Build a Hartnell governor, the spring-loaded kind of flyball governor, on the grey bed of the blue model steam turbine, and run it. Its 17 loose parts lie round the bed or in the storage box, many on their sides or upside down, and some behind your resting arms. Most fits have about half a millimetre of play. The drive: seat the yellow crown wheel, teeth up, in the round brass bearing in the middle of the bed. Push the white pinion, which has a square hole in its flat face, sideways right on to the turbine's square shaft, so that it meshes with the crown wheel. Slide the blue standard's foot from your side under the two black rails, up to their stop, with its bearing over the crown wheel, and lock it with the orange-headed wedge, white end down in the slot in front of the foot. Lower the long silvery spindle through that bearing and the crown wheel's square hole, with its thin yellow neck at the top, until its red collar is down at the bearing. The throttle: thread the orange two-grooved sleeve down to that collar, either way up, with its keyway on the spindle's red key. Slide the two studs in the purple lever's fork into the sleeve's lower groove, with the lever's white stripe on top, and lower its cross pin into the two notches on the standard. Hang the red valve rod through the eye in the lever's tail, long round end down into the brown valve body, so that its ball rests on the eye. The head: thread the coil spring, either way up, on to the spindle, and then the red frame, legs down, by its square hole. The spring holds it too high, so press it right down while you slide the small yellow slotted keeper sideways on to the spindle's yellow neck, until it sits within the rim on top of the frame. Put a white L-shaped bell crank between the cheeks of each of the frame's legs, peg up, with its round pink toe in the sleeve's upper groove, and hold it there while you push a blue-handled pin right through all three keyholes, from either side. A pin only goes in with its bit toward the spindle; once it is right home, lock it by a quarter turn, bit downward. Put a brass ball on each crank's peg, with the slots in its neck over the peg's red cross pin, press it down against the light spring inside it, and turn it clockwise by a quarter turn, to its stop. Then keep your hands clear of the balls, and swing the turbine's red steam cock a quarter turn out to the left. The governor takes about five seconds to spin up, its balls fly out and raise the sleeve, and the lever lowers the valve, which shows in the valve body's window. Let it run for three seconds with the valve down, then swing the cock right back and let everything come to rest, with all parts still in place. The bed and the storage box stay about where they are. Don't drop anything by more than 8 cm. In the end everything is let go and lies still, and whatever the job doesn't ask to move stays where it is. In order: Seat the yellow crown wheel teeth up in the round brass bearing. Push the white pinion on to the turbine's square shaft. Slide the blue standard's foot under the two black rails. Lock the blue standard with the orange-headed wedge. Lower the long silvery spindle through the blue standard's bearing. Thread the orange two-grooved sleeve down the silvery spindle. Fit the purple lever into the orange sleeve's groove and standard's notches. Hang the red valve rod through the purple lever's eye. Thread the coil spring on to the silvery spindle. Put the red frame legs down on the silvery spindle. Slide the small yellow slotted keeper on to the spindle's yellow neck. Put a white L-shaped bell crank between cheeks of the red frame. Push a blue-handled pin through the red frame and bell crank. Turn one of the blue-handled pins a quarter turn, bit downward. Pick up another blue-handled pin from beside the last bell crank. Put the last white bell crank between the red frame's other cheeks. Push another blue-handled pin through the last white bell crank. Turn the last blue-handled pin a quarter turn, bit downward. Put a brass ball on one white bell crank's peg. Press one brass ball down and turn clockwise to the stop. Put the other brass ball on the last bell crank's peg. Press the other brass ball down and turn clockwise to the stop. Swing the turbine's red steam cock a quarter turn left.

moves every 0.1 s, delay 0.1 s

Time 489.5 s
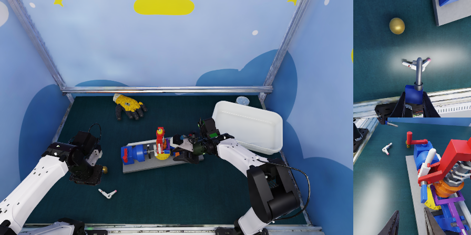C550 R498686354416554502499494600032 L423692327507600504599493491023

R516500479493516490500 L525486497497473504490
R515506483493514491500 L521488500499478504490
R516503487494516491500 L524493503501477504490
R517503489495517491500 L526497503501475505490
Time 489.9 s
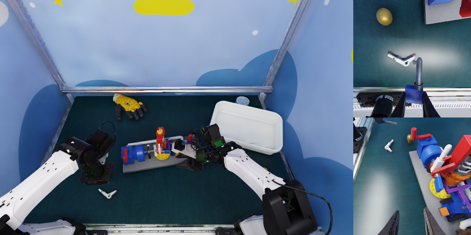C550 R501684347421560509509497600032 L433689326505600501599495508023

R516505489495516492500 L526498504501479505490
R517503489496517493500 L529502505503478504490
R518504492496518493500 L531505506505478504490
R518505491496518493500 L534507507506479503490
